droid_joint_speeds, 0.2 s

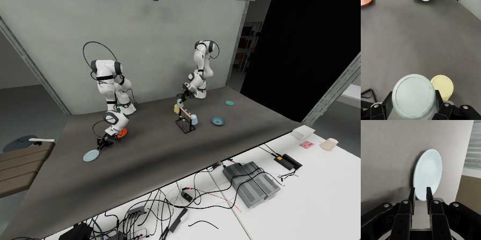R joints 2 30 -15 -128 -95 140 63, 522 -774 41, 20 -77 -61, 15 -59 80, 20. L joints -38 1 -11 -142 -64 142 117, 271 73 177, -24 -56 -79, -92 39 0, 67. Camera 1357 -377 828, -73 30 -62, 39 92 0

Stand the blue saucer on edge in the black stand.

[0.00, 0.04, 0.00, 0.02, -0.02, 0.00, 0.04, 0.77, 0.00, 0.00, 0.00, 0.00, 0.00, 0.00, 0.00, 0.69]
